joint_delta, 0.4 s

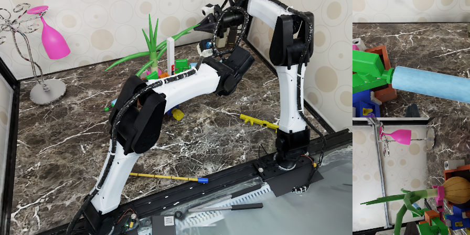R joints -4 126 117 -56 -79 26, 480 -174 262, 16 97 -18, -3 -17 -98, 0. L joints -69 123 109 -42 -53 -50, 318 -120 192, 87 0 -50, 0 -100 -1, 0. Camera -237 166 730, 59 -21 -78, -34 -94 0

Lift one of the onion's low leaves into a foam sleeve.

L517525540503512517500
